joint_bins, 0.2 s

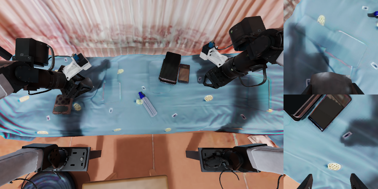R joints 8 86 64 -57 -5 -24, 290 -263 108, 16 11 -98, 53 -85 -1, 58. L joints -2 76 45 -38 25 46, 278 240 95, 32 -44 -84, -80 -60 1, 58. Camera 42 8 559, 38 1 -93, 1 -100 0

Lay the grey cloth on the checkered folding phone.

128 128 128 128 128 128 159 180 131 130 98 139 186 147
